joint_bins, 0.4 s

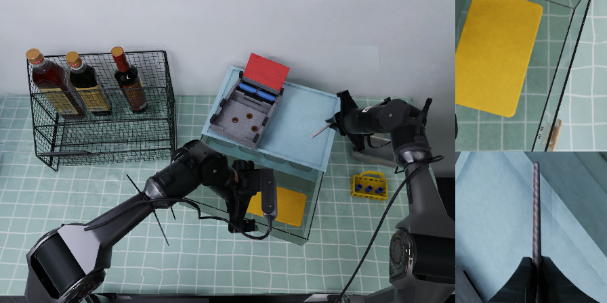R joints -8 97 -81 25 54 46, 428 -269 207, 45 31 -84, -76 -36 -54, 4. L joints -49 101 -90 -24 67 49, 213 -62 215, -6 -44 -90, -100 3 5, 99. Camera -1 1 937, 43 -1 -90, 0 -100 1

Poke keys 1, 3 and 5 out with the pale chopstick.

120 121 143 114 122 95 0 139 159 109 101 127 184 255
